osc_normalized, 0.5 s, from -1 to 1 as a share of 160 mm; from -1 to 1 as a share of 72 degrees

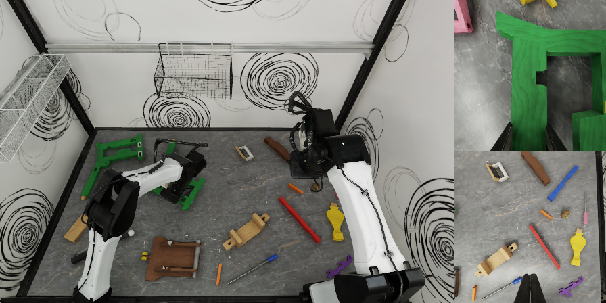R 305 -271 301, 46 0 -89, -1 -100 0, 0. L 382 150 34, 20 39 -90, 91 -42 2, 32. Camera -125 -53 897, 64 -1 -77, -1 -100 1

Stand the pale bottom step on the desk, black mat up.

[0.000, 0.000, 0.000, 0.000, 0.000, 0.000, 1.00, 0.000, 0.001, -0.006, 0.000, 0.000, 0.000, 1.00]
